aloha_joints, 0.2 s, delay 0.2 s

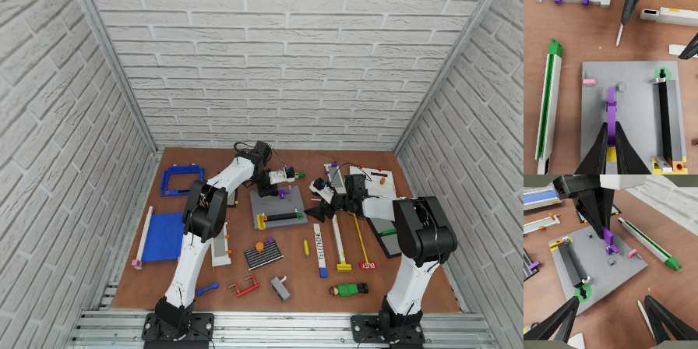R joints 9 111 57 4 -44 -40, 410 -125 62, 36 75 -56, 90 -43 -1, 88. L joints -25 139 118 -52 25 53, 454 13 60, 6 -51 -86, -99 -14 1, 7. Camera -121 68 897, 62 0 -78, 1 -100 1
[-0.434, 2.433, 2.061, -0.909, 0.444, 0.924, 0.08, 0.158, 1.938, 0.987, 0.075, -0.760, -0.692, 0.99]

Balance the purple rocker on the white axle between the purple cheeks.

[-0.436, 2.428, 2.043, -0.892, 0.440, 0.913, 0.00, 0.158, 1.938, 0.987, 0.075, -0.760, -0.692, 0.99]
